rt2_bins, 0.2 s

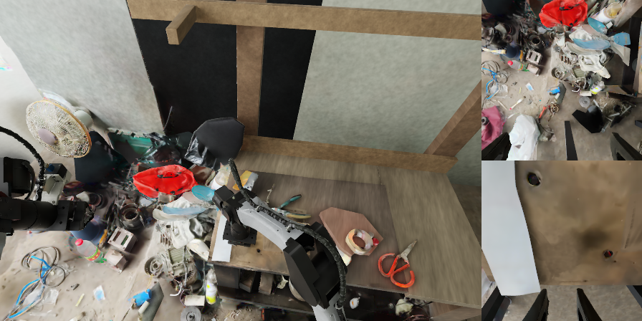R 312 -64 58, 0 -1 -100, -18 -98 1, 28. L 277 354 310, 48 0 -88, -1 -100 0, 93. Camera -41 -60 874, 66 -1 -75, -1 -100 0

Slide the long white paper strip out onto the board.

0 129 156 119 128 128 137 179 128 128 128 128 128 128 0
